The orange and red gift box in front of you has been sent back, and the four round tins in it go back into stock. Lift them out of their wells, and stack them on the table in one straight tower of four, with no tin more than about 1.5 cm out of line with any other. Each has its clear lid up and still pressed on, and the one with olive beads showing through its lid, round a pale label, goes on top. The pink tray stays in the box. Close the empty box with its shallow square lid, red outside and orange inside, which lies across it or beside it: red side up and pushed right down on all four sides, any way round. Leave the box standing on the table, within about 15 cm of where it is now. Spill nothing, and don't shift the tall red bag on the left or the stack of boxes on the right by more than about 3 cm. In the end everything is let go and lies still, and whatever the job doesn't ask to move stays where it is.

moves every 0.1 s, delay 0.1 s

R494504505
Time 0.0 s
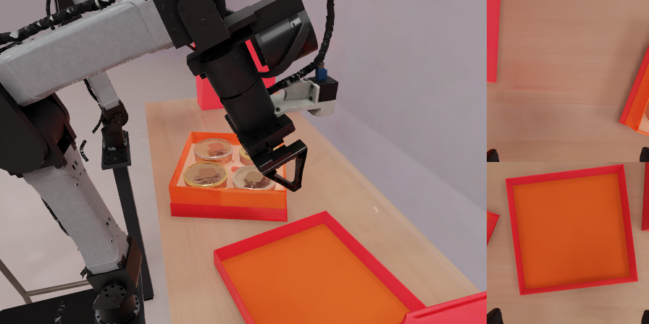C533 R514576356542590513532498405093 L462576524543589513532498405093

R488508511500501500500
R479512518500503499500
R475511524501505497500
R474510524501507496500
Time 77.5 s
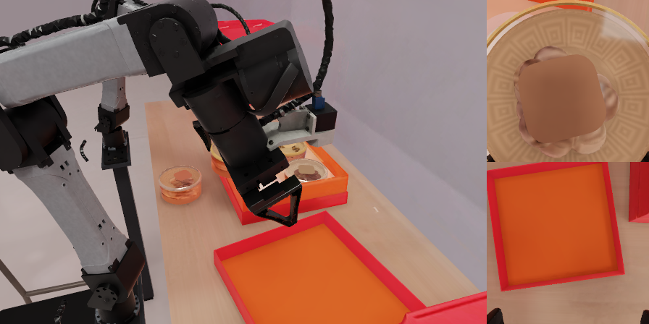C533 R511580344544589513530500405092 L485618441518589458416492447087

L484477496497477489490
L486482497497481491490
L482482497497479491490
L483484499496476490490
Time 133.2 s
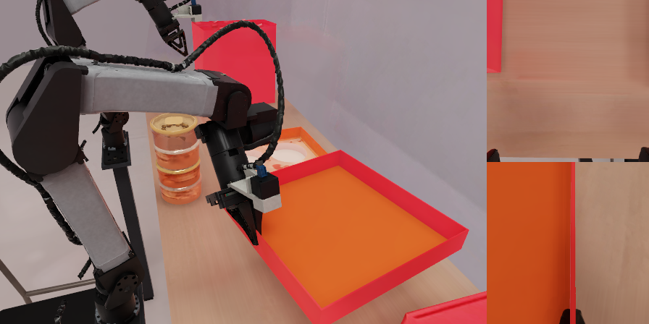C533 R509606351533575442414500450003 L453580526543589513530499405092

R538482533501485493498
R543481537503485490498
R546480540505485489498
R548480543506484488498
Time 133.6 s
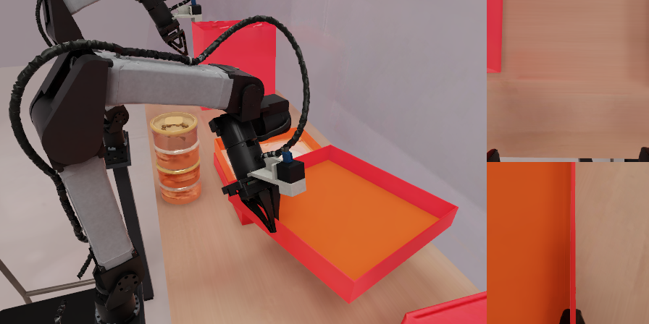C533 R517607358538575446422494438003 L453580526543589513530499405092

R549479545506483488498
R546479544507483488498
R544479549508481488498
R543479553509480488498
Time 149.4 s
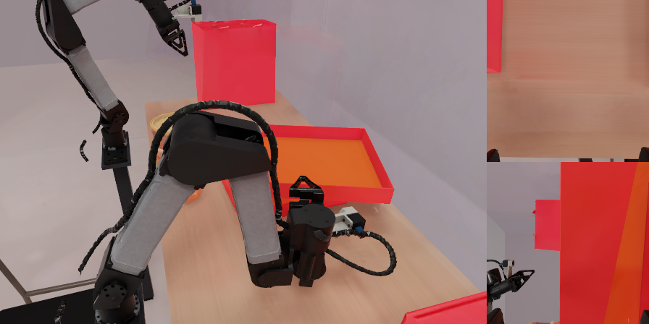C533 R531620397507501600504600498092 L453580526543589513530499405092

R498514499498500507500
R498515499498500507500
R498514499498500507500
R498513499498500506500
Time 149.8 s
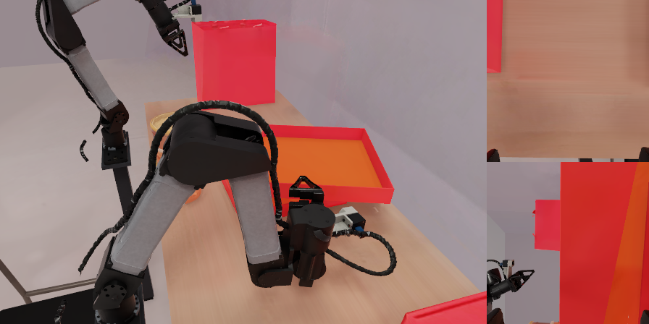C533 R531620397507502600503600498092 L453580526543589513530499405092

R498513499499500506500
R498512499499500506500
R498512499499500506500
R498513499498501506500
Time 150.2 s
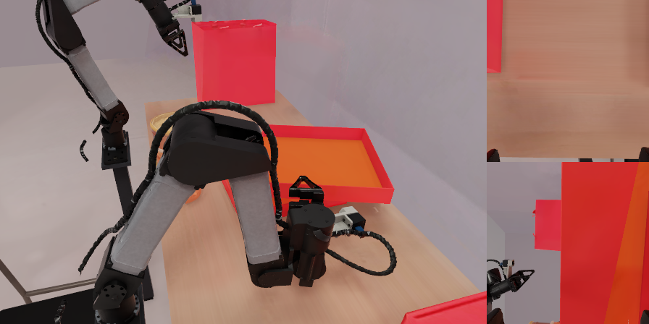C533 R531620397507501600503600498092 L453580526543589513530499405092

R498514499498501507500
R498514499498500507500
R498514499498500507500
R498513499498500506500
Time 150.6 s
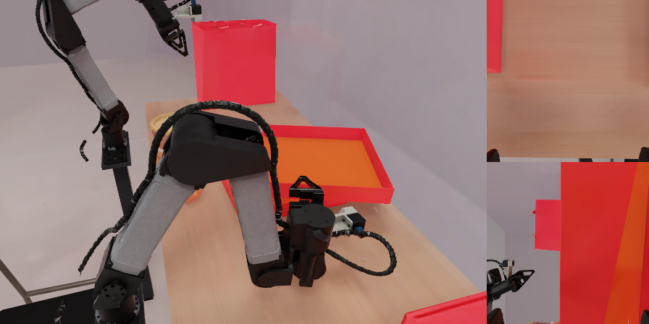C533 R531620397507502600502600498092 L453580526543589513530499405092

R498513499498500506500
R498512499499500506500
R498512499499500505500
R498512499499500505500
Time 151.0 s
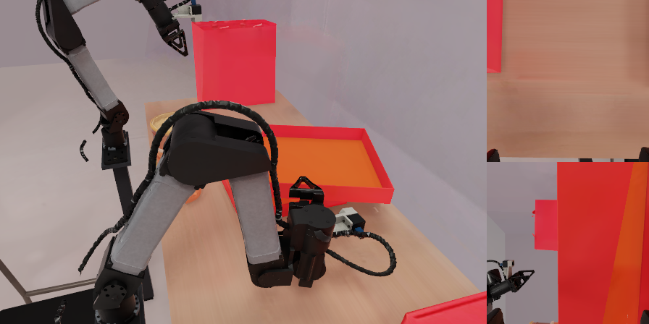C533 R531620397507502600503600498092 L453580526543589513530499405092

R498513499498501506500
R498514499498501507500
R498514499498500507500
R498514499498500507500
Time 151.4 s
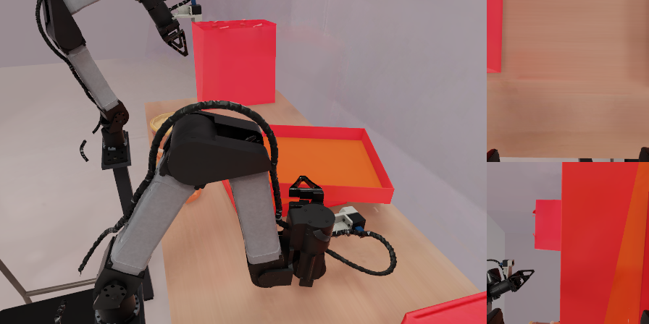C533 R531620397507502600503600498092 L453580526543589513530499405092

R498513499498500506500
R498513499498500506500
R498512499499500506500
R498512499499500506500
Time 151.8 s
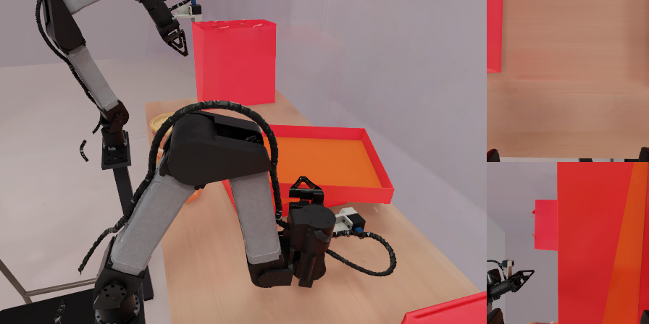C533 R531620397507502600503600498092 L453580526543589513530499405092

R498512499499500506500
R498513499498501506500
R498513499498501506500
R498514499498500507500
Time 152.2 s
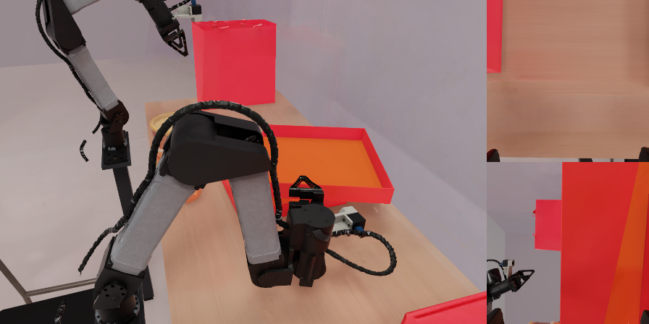C533 R531620397507502600503600498092 L453580526543589513530499405092

R498513499498500506500
R498513499498500506500
R498512499499500506500
R498512499499500506500
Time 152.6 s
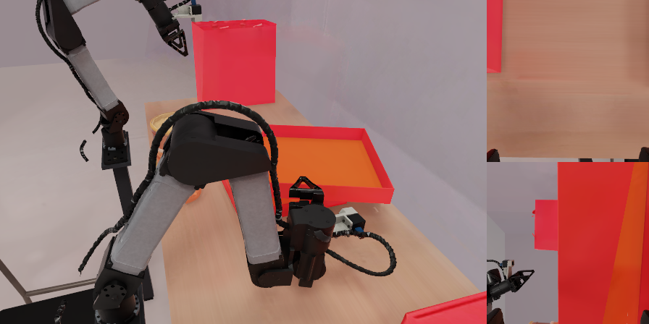C533 R531620397507502600502600498092 L453580526543589513530499405092

R498512499499500506500
R498513499498501506500
R498514499498501507500
R498514499498500507500
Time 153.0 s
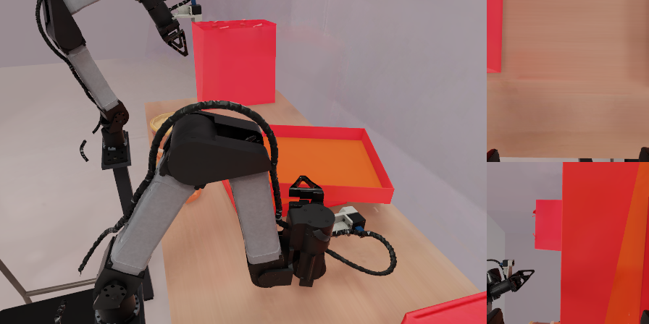C533 R531620397507502600503600498092 L453580526543589513530499405092

R498513499498500506500
R498513499498500506500
R498513499499500506500
R498512499499500506500
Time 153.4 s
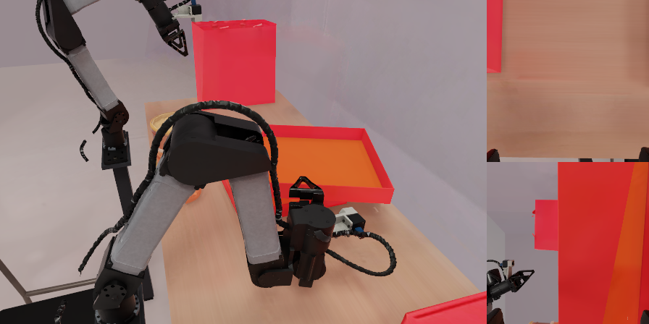C533 R531620397507502600502600498092 L453580526543589513530499405092

R498512499499500506500
R498513499498500506500
R498514499498501507500
R498514499498501507500
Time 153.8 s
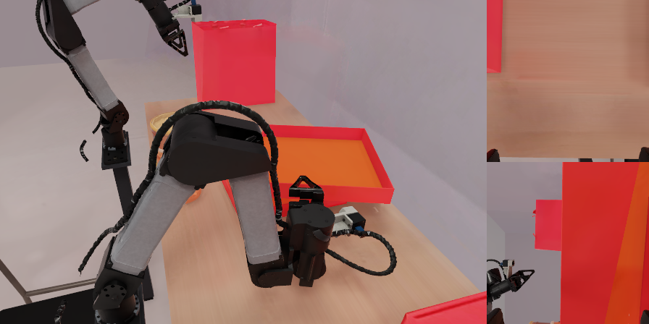C533 R531620397507502600503600498092 L453580526543589513530499405092

R498513499498500506500
R498513499498500506500
R498514504498500506500
R499514508499500506500
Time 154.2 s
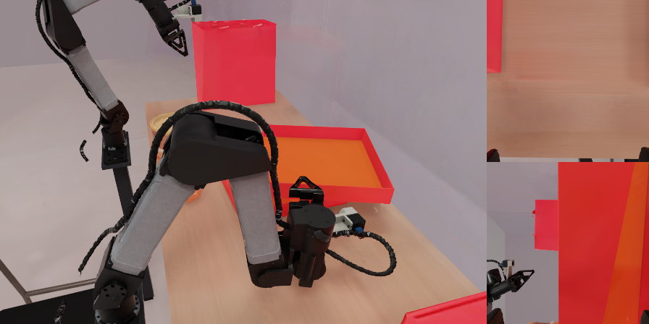C533 R531620397507502600502600498092 L453580526543589513530499405092

R500515517499500506500
R503516521499501506500
R505515517498502505500
R507513515498503504500
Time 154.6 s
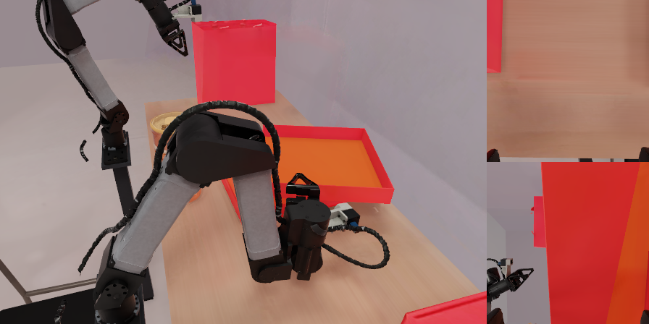C533 R530622403505502600501600498092 L453580526543589513530499405092

R508513512498503504500
R507514512498503505500
R506515510498502506500
R506514508498502506500
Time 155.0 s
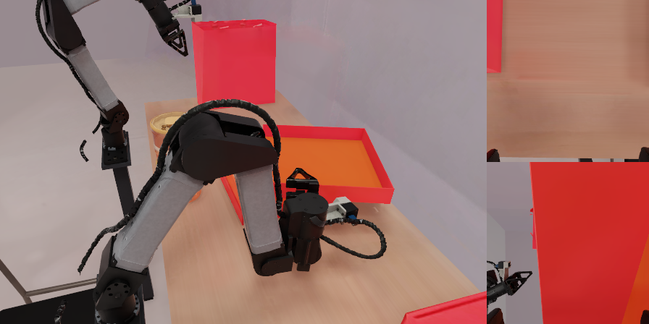C533 R531622408505501600502600499092 L453580526543589513530499405092

R506514507498502505500
R506514508498502505500
R505515508497502505500
R505514506497502505500
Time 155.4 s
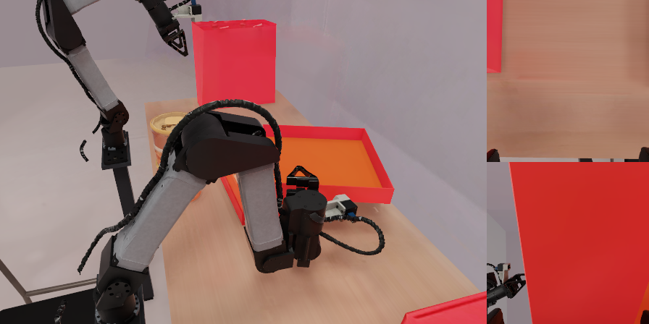C533 R531622411506501600502600499092 L453580526543589513530499405092

R505514503497502505460
R505515500497502505460
R504515499497502505460
R504515499497502505460
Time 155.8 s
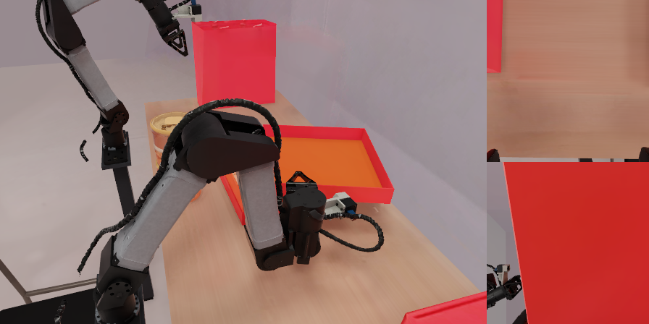C533 R532622411506501600501600499041 L453580526543589513530499405092

R504515499497501505460
R503512499497501503463
R503511499498501503463
R502511500498501503463
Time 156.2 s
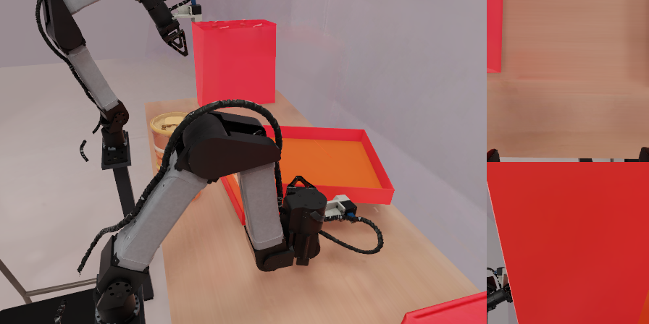C533 R532623411507502600500600498038 L453580526543589513530499405092

R503511499498501503490
R503511499497501503490
R502511499497501502490
R502511500497501502490
R503511499497501502490
R503511499498501502490
R503511499498501502490
R503511499497501502490
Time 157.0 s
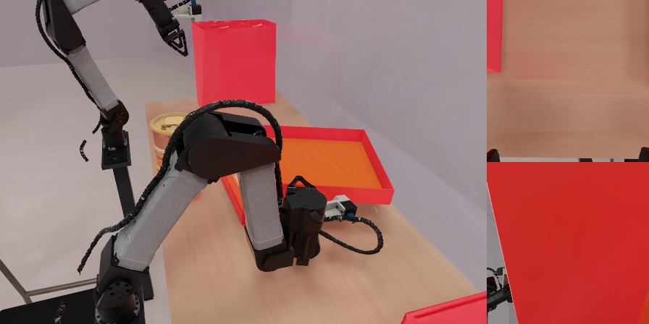C533 R532623411507501600500600499038 L453580526543589513530499405092

R503510499497501503490
R503510500497501503490
R503510500497501503490
R503510499497501503490
R503510499497501503490
R503510499497501503490
R503510499497501503490
R503510499497501503490
R502510500498501503490
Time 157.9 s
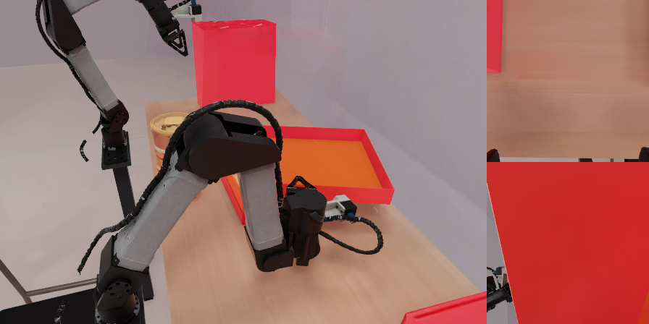C533 R532623411507502600501600498038 L453580526543589513530499405092

R502509499498501504490
R502509499498501504490
R502509499498501504490
R502509499498501504490
R502509499498501504490
R502509499498501504490
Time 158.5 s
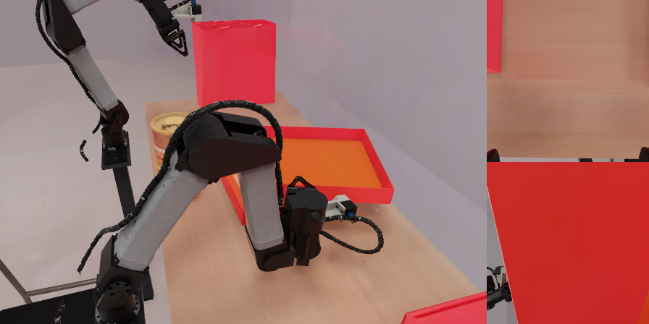C533 R532623411506502600501600498038 L453580526543589513530499405092

R502509499498501504490
R502509499498501503490
R502506499498501502490
R502504499499501501490
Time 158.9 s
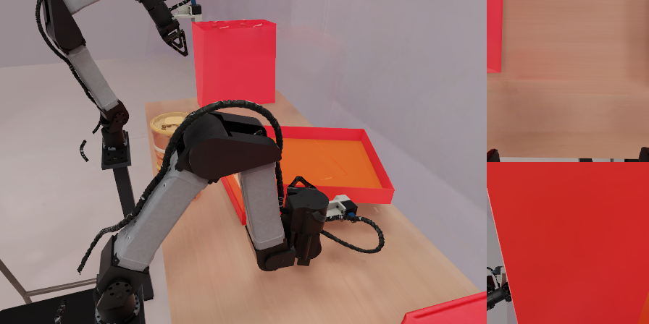C533 R532623411506502600500600498038 L453580526543589513530499405092

R502498499499501499490
R502492499500501496490
R503484499501501493490
R504476500502501491490
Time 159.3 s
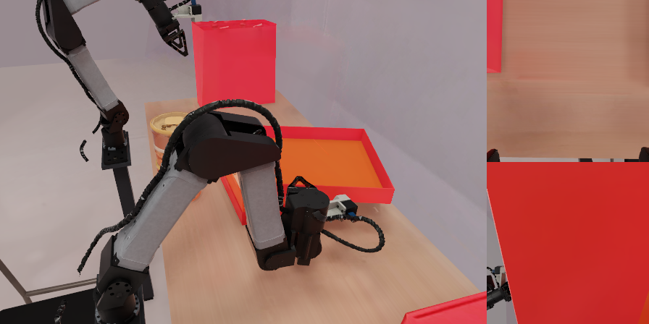C533 R532623411506502600501600497037 L453580526543589513530499405092

R505458500502501490490
R505442500502501489490
R506421500503501487490
R506409501503500486490
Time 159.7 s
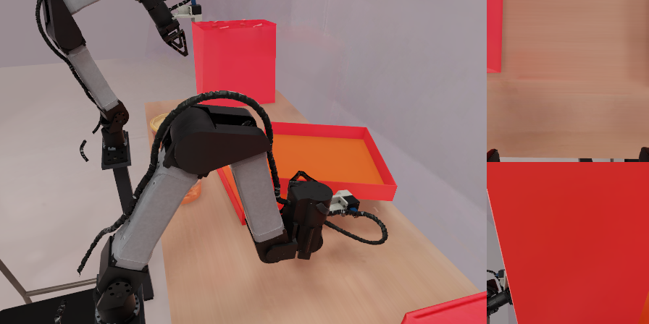C533 R534611411508503600501600497037 L453580526543589513530499405092

R505429501503500487490
R503435500502499490490
R502440500501499494490
R501444500501499496490
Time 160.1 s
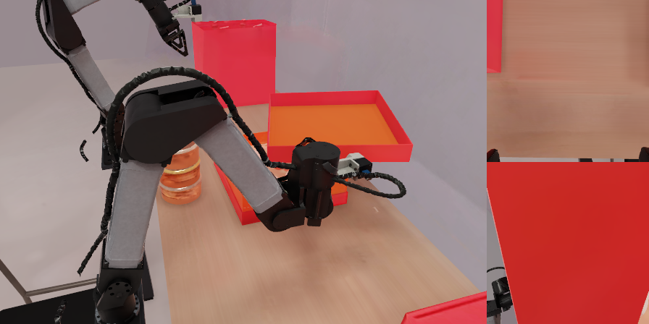C533 R536595412508502600504600498037 L453580526543589513530499405092

R499442499502499492490
R497455499502499483490
R497468499501499476490
R497476499499499461490
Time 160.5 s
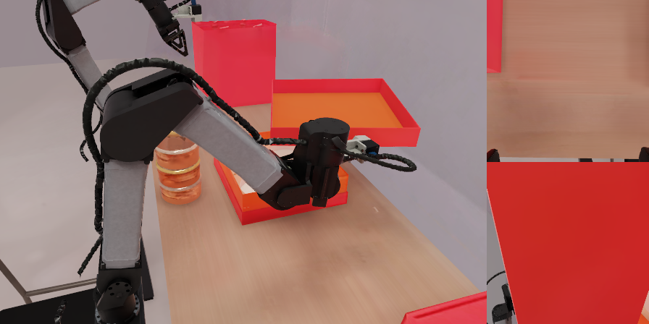C533 R536589412508503600510599497037 L453580526543589513530499405092

R497476499499499448490
R497473499498499432490
R498471499498499420490
R498471499497499413490
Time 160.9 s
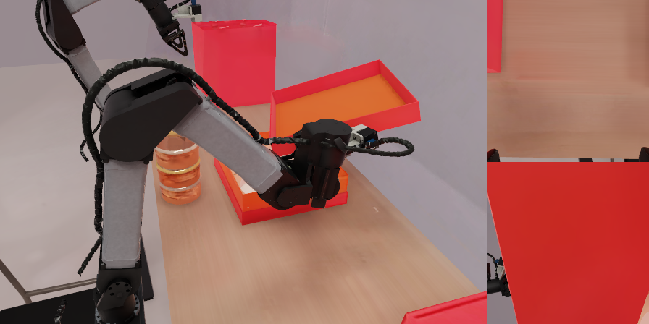C533 R535590412508504600556582492037 L453580526543589513530499405092

R498470499497499410490
R498470499497499408490
R498471499497499408490
R497471499497499408490
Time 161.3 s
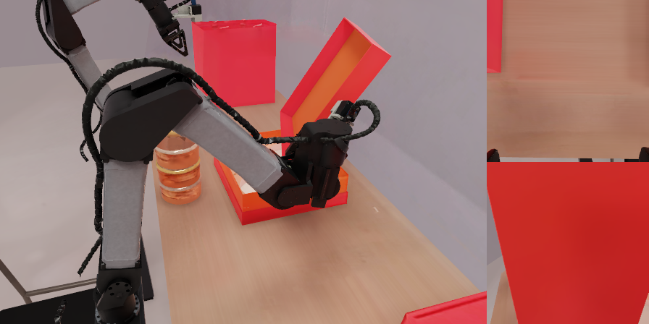C533 R534590412509503600597521491037 L453580526543589513530499405092

R497471499497499408490
R497471499497499408490
R497471499497499408490
R497472499497499409490
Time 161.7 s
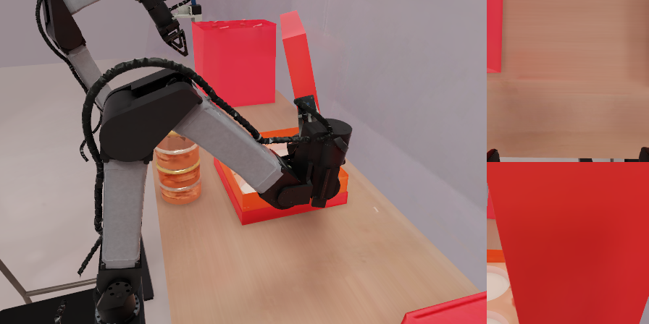C533 R534591412509502600583444494037 L453580526543589513530499405092

R497472499497499411490
R497473499497499418490
R497474499497500425490
R497475499498499438490
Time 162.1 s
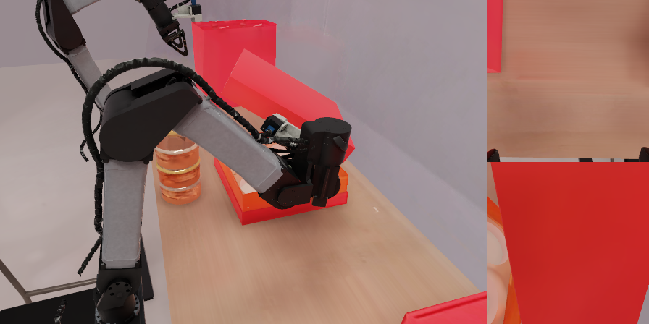C533 R535591412508501600532405498037 L453580526543589513530499405092

R496475499499499450490
R497481499501499467490
R498487499502499480490
R501502500502499490490
